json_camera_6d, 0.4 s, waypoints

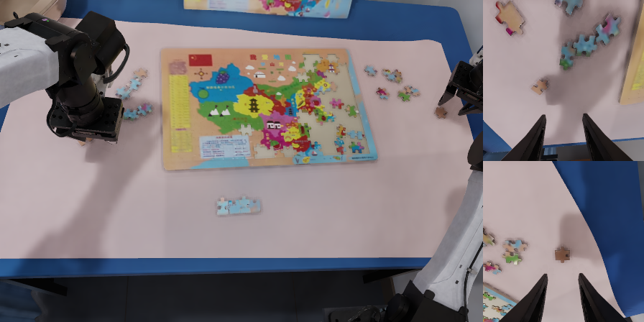R 466 -122 838, -11 39 91, 86 49 -11, 46. L -260 -43 693, -11 42 90, 99 11 7, 53. Camera 700, 12 -41 -90
{"right": {"position": [0.466, -0.122, 0.838], "rotation": [0.493, -0.776, 0.392, 0.863, 0.492, -0.111], "gripper": 0.046}, "left": {"position": [-0.260, -0.043, 0.693], "rotation": [0.071, -0.903, 0.424, 0.991, 0.112, 0.072], "gripper": 0.053}}

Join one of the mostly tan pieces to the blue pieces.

{"right": {"position": [0.473, -0.130, 0.859], "rotation": [0.498, -0.796, 0.344, 0.863, 0.492, -0.111], "gripper": 0.045}, "left": {"position": [-0.271, -0.048, 0.696], "rotation": [-0.121, -0.908, 0.401, 0.986, -0.065, 0.152], "gripper": 0.053}}
